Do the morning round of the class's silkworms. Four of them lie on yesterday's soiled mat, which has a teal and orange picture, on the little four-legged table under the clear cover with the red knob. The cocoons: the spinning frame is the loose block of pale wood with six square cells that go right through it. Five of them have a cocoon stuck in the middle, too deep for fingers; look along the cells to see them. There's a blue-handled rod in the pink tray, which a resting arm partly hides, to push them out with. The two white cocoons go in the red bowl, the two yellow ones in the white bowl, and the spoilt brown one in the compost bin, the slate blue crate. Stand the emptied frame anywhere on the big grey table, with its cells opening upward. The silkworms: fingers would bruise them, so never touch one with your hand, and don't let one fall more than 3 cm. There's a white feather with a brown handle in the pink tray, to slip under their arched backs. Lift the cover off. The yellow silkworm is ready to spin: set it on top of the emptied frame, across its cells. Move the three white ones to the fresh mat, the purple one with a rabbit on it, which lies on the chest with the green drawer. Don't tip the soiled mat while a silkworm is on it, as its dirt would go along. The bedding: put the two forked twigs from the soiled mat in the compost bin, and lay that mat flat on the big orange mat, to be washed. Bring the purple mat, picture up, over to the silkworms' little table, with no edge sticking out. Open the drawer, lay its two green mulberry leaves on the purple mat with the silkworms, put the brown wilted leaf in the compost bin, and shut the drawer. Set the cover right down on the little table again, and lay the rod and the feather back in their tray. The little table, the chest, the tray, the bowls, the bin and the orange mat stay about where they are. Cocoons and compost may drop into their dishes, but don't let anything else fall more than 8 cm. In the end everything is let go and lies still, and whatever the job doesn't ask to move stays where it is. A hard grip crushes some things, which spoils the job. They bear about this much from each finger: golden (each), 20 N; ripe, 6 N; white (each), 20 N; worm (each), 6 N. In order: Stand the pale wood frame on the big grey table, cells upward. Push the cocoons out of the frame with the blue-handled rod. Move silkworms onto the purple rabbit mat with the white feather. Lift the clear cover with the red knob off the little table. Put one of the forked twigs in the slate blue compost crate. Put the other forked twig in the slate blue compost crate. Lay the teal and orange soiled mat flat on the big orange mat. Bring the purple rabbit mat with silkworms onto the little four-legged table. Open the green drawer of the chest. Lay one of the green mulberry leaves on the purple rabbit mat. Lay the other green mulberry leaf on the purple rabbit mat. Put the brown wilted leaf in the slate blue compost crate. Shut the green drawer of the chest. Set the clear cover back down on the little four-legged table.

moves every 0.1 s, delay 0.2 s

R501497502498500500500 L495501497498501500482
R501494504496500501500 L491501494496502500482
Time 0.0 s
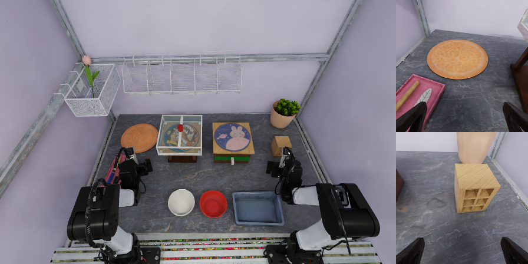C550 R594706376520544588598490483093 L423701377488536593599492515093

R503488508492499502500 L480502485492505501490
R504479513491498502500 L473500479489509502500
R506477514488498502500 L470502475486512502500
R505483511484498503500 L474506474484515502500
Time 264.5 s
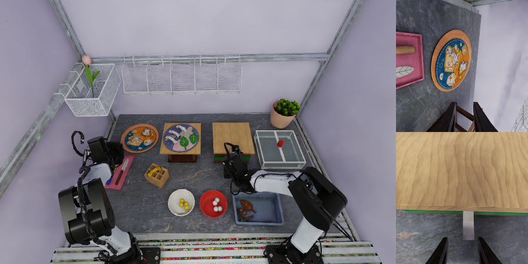C550 R536708371500566575600500500036 L406690388498554584497416554022

R548455482497502496500
R553457484496500495500
R549471488495495495514
R542481492495490496514
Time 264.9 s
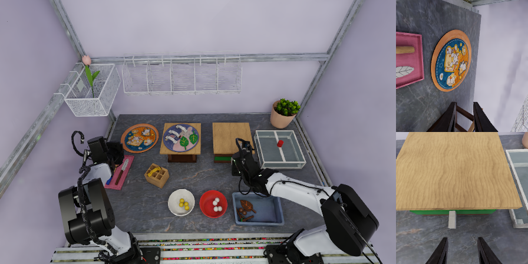C550 R548691369502562578600503496036 L406690388498554584497416554022

R530493493495488497508
R527502496497484498500
R526507500500480499500
R518510498500483500500
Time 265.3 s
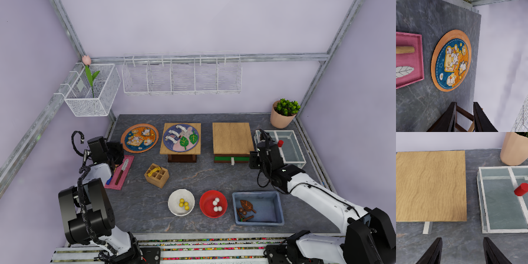C550 R562683371499561579600501500050 L406690388498554584497416554022

R515510500502480501500
R511507504504477502500
R521507508505477503500
R523509510506476503500
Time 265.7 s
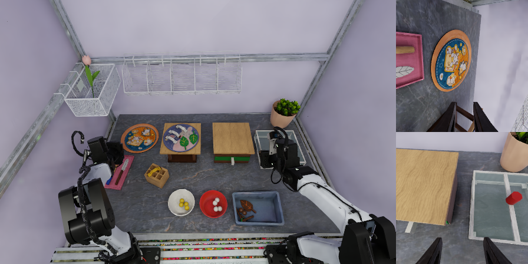C550 R573684374489559580599501512050 L406690388498554584497416554022

R519511510506473504500
R517508511507471505500
R505500507507476504500
R505493509509476504500
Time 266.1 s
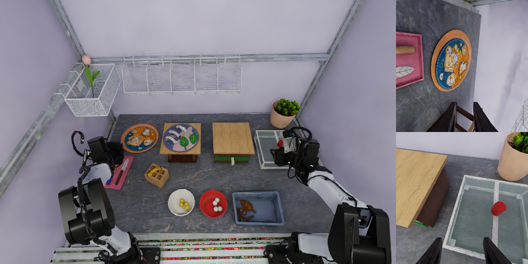C550 R587688379476556579596503527050 L406690388498554584497416554022

R508493509510475504500
R511497509508478505500
R517502508507478505500
R513501507506476506500
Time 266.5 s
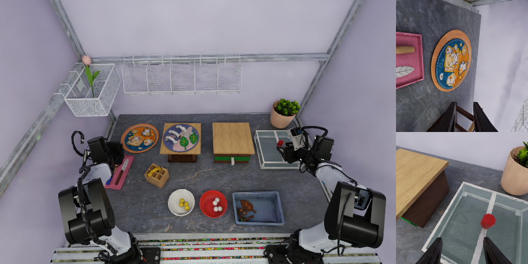C550 R597687385462548579591501542050 L406690388498554584497416554022

R512501506505477507500
R510507504504478507500
R502511500502479508500
R494511497500483509500
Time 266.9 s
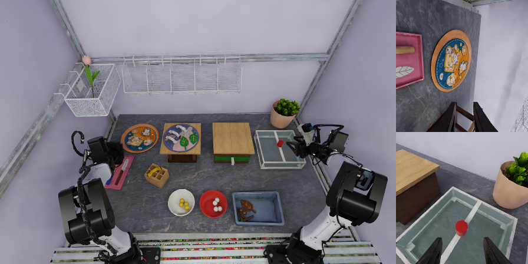C550 R607687392450541576582496557050 L406690388498554584497416554022

R486513495498488509500
R480513494497491509500
R480513498497493508500
R483511498496494507500
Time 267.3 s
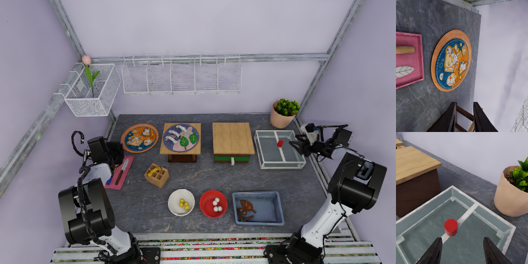C550 R609690394441538571575494565050 L406690388498554584497416554022

R483508499497495507500
R481506499497495506500
R480507499497496507500
R480509498496496507500
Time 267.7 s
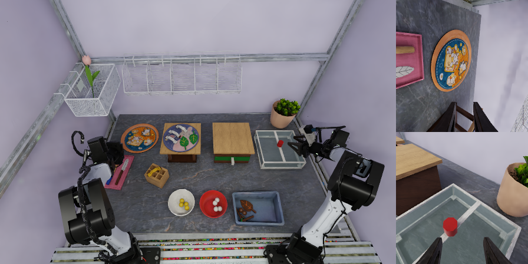C550 R609693395440537571574494567050 L406690388498554584497416554022

R480511498495497507500
R481513496494497508500
R482512494493497508500
R483512492492497508500
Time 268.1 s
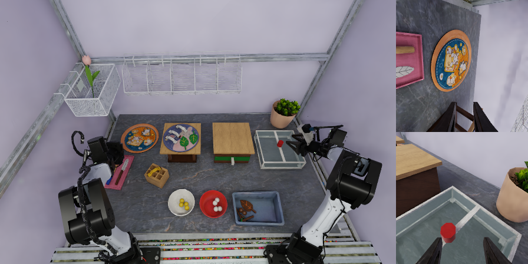C550 R608693398439536571574492567050 L406690388498554584497416554022

R484511491492498508500
R484510490493498508500
R484510490493498508500
R483511490492497508500
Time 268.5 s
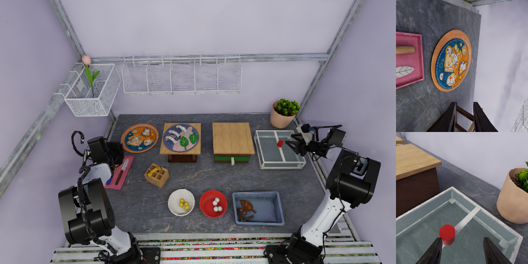C550 R608693398439535571574492567050 L406690388498554584497416554022

R485508491493497507500
R490505493495498505500
R495504495497499503500
R497503496
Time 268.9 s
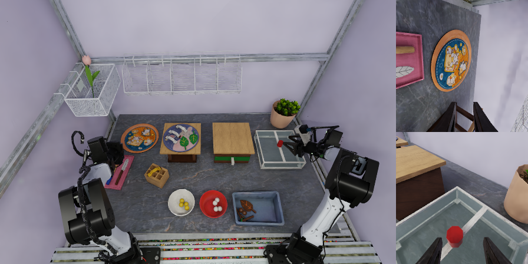C550 R604695397436536568573498569050 L406690388498554584497416554022

R499501498
hold
hold
hold
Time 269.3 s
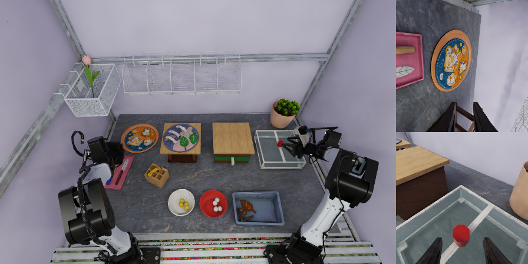C550 R603696395435536567572501569050 L406690388498554584497416554022

R499502502
R497505504
R494510506
R493512508
R496510507
R498508508
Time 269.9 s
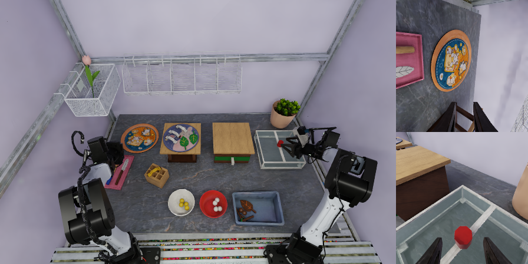C550 R601698396434536566572502570050 L406690388498554584497416554022

R500507508
R499509508
R500509507
R501509507500502498500
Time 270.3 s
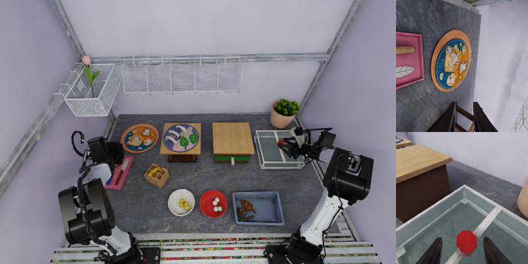C550 R599700397433535566571502570050 L406690388498554584497416554022

R501508508501502498500
R501508508501502497500
R501506507501502497500
R502504505501502497500
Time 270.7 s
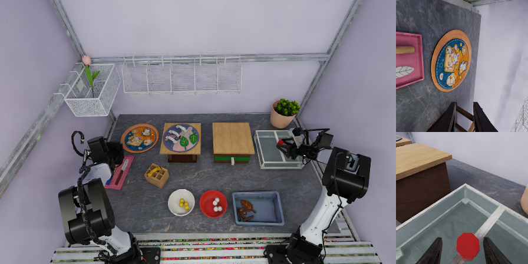C550 R598702398433534566571503570050 L406690388498554584497416554022

R504503505501503497500
R504503504500503497500
R504503504500502497500
R504503504500502497500
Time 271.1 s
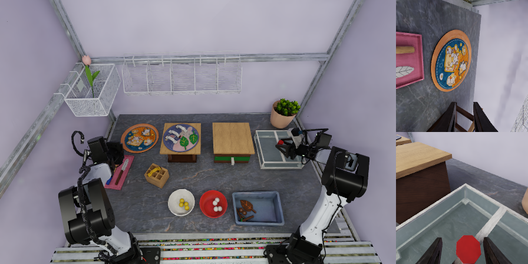C550 R598703398433535566571503570050 L406690388498554584497416554022

R503502504
R502501503
R501500503
R501499502
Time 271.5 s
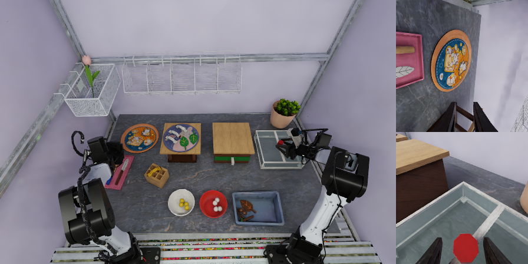C550 R598703399435536567572502569050 L406690388498554584497416554022

R501499501
R501498501
R501498501
R501498501
R501498501
R501498501
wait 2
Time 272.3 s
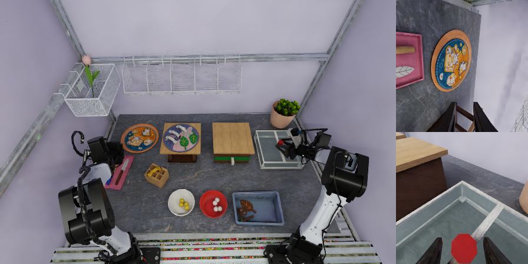C550 R599704399436537567572501569050 L406690388498554584497416554022

hold
hold
R500500500501500501460
R500500500500500501460
R500500500500500500478
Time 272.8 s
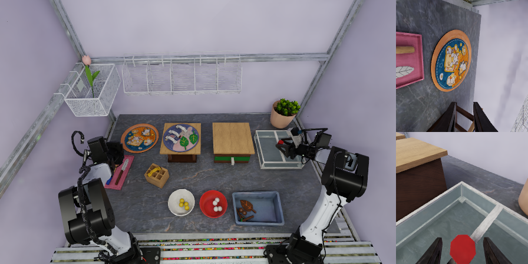C550 R599703399436536567572501569032 L406690388498554584497416554022

R500500499500500501487
R499500499500500501487
R499500499500500501487
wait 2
R500494499501500502490
R499487499502500503490
R499478499504500505490
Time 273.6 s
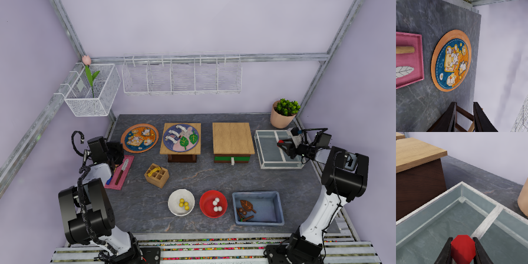C550 R599703400436536568573500569024 L406690388498554584497416554022

R498470499506500506490
R497456498506500506490
R496442497506499505490
R497424498507498503490
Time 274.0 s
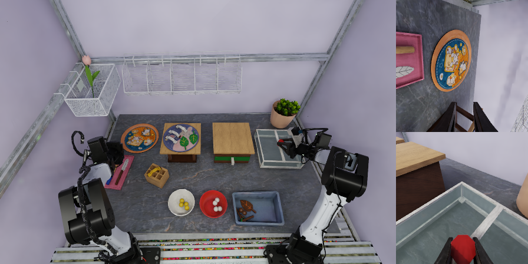C550 R599702400436534569574503567024 L406690388498554584497416554022

R498411499508498501490
R499424500508498500490
R499424499507498499490
R498426496505498500490
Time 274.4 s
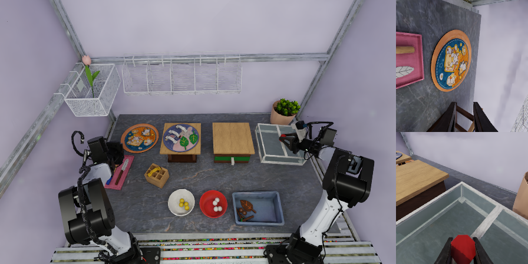C550 R599686401435531570574504567024 L406690388498554584497416554022

R498419496504498500490
R498409495505498499490
R497425493506498499490
R491435490506498499490
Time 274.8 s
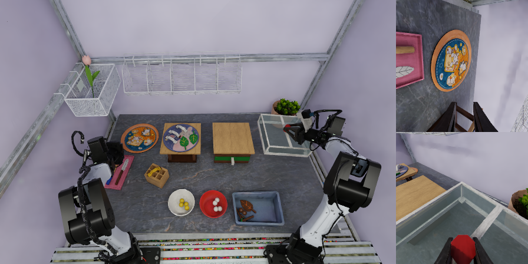C550 R599670402435531569574505567024 L406690388498554584497416554022

R485445489504498500490
R472452492503498500490
R462452494506499499490
R459456494507499497490
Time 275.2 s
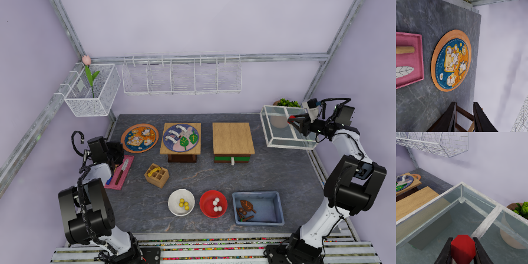C550 R598660402435530569574507567024 L406690388498554584497416554022

R457461494508499497490
R461467497508501497490
R461472499507502497490
R458471500508503497490
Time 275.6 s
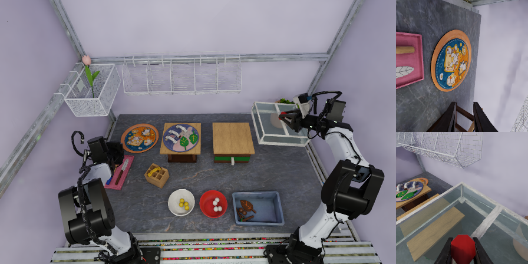C550 R584654401432530567572508569024 L406690388498554584497416554022

R457467500509503497490
R460464499511503497490
R461461500511504497490
R461462501512504497490
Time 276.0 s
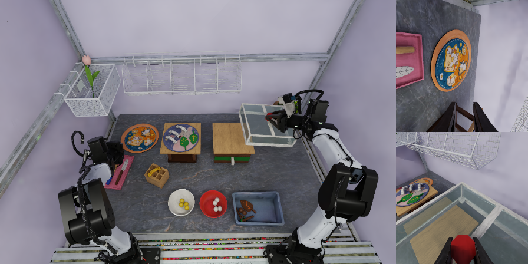C550 R568655401431533565571510570024 L406690388498554584497416554022

R461462501512504497490
R461462501512504498490
R462462501512505498490
R464459502512505499490
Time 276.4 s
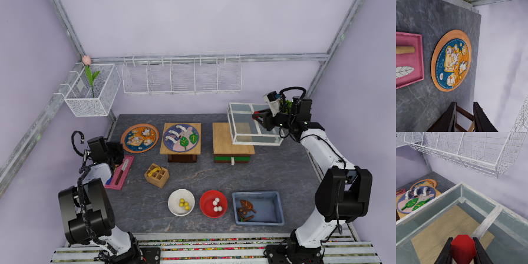C550 R554654401431535564570509571024 L406690388498554584497416554022

R463457503513505499490
R463454505514505500490
R463451507515505500490
R462451509515505501490
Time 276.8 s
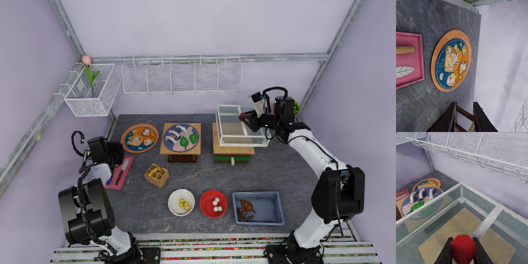C550 R540654400432538563570509571024 L406690388498554584497416554022

R462455511514505501490
R463460511513505502490
R462461511512505502490
R462460510512505502490
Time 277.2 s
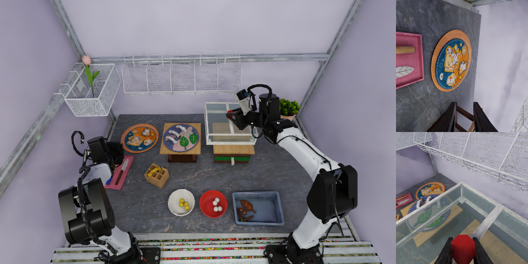C550 R525650400432537563570506571024 L406690388498554584497416554022

R462457510512505503490
R462457508512505503490
R462460508511506503490
R464461508510506503490
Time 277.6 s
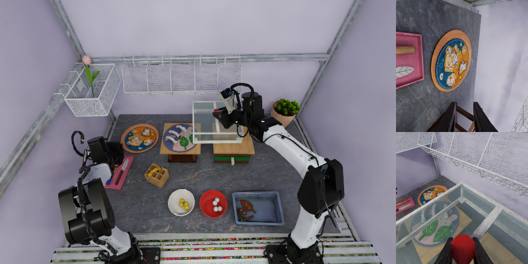C550 R511649401432536564570505572024 L406690388498554584497416554022

R463464508510506503490
R463465507510505503490
R470466507510505503490
R469469506510505504490
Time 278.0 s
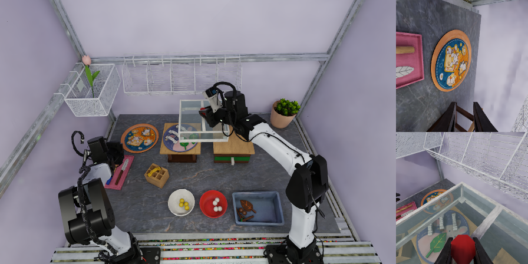C550 R496648402433537564570503572024 L406690388498554584497416554022

R468470506510506504490
R475468506510505505490
R472469506510505505490
R470470506509505505490
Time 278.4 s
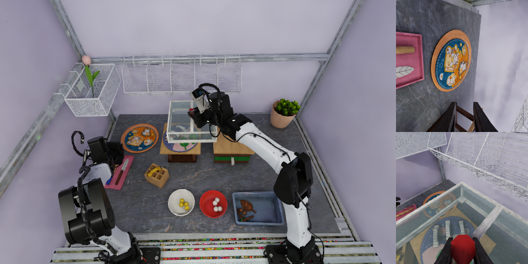C550 R484650403433537564570502571024 L406690388498554584497416554022

R478466507510505505490
R482471505509504505490
R487476503509504504490
R493481506509505505490
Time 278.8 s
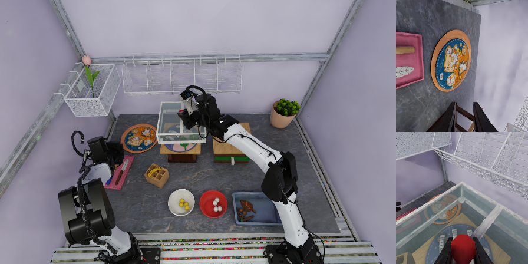C550 R475653403433538564570502572024 L406690388498554584497416554022

R496487506509505504490
R498481505509504505490
R499482505509504505490
R499479506510504506490
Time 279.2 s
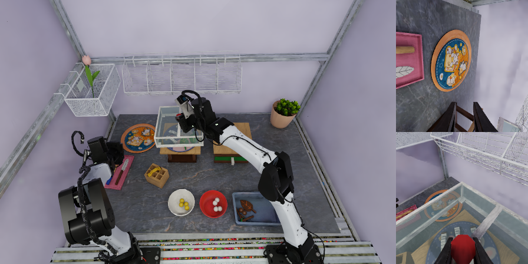C550 R474660403435542564571502571024 L406690388498554584497416554022

R499480505510503506490
R499477505510503506490
R498469505511503507490
R498464506512503508490
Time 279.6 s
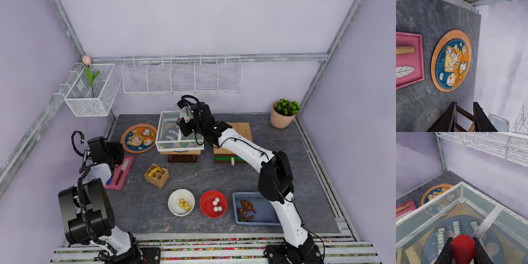C550 R474667403437545563571502570024 L406690388498554584497416554022

R498465506512503508490
R498468505511503507490
R499469505511503506490
R499467505511503507490
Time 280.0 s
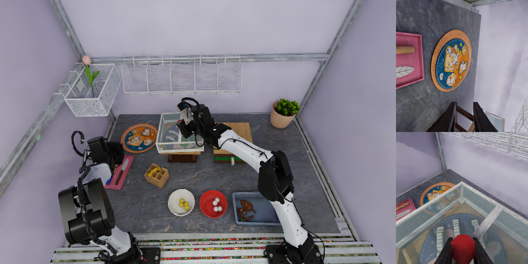C550 R474669403436544563571502570024 L406690388498554584497416554022

R499465506512503507490
R498462506512503507490
R499460505512503507490
R499460505511503507490
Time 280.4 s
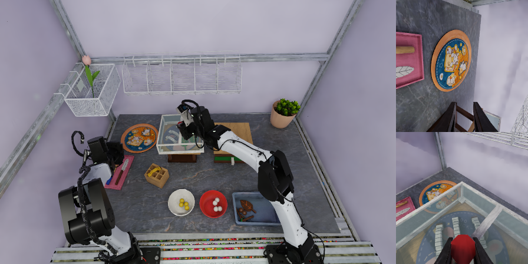C550 R474670403436544563571502570024 L406690388498554584497416554022

R499461505511503506490
R499460505511503506490
R499461505511502506490
R499463503510501506490
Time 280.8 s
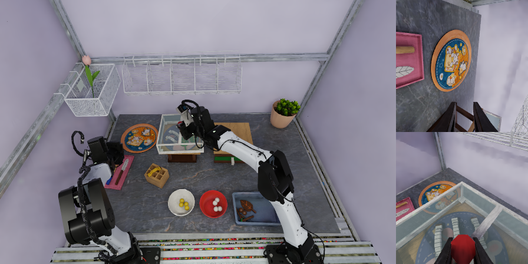C550 R474670403437543565572501569024 L406690388498554584497416554022

R499467502508501505490
R500472500506500504490
R501478499504500503490
R500485499503499502490
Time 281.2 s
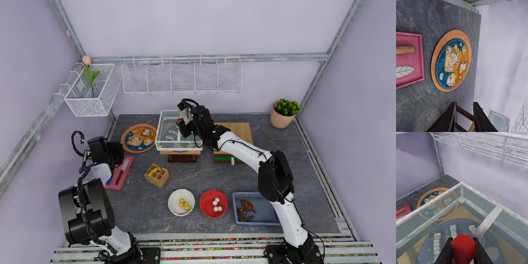C550 R473665404437537568573500568024 L406690388498554584497416554022

R500494500
hold
R499504500
R499504500
